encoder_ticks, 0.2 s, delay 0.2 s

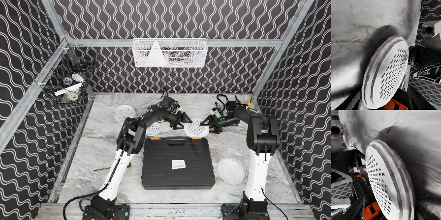R joints -2 131 92 -46 -54 7, 441 -184 37, 8 81 -58, -6 -58 -81, 65. L joints -27 149 120 -29 53 -39, 460 -79 40, -7 -85 -52, -4 -52 86, 70. Camera -123 48 879, 64 0 -77, 0 -100 0
2027,3533,3094,1524,1435,2122,65,1740,3742,3417,1718,2648,1605,70

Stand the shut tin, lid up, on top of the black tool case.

2024,3551,3109,1502,1405,2107,66,1732,3744,3414,1720,2651,1600,70
